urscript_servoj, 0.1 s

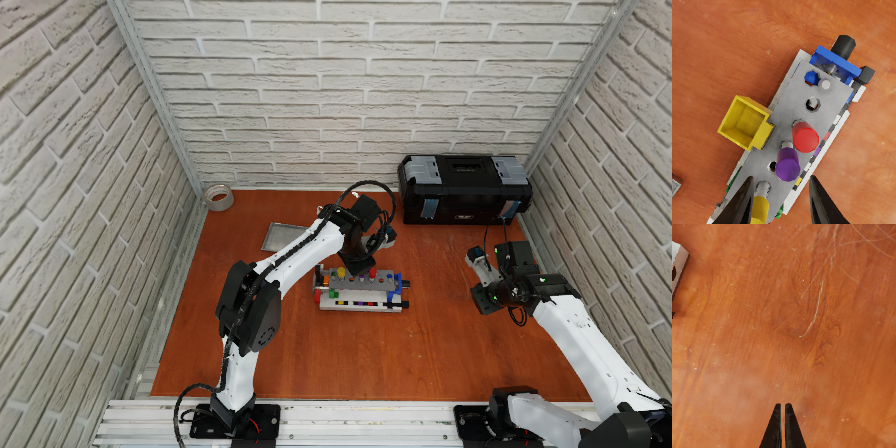R joints 5 63 52 -53 1 -17, 258 -285 143, 41 2 -91, 34 -93 13, 3. L joints -38 113 103 -62 6 23, 340 10 143, 16 -27 -95, -89 -46 -2, 38. Camera -118 80 895, 62 0 -78, 0 -100 1
servoj([0.0828, 1.1045, 0.8998, -0.9218, 0.0100, -0.2986]) # right
rq_move(248) # right
servoj([-0.6698, 1.9779, 1.7916, -1.0781, 0.1105, 0.4045]) # left
rq_move(151) # left

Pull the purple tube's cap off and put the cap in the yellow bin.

servoj([-0.1240, 1.0958, 0.9057, -0.9591, -0.1061, -0.4106]) # right
rq_move(247) # right
servoj([-0.6744, 1.9570, 1.7696, -1.0543, 0.1346, 0.3923]) # left
rq_move(152) # left
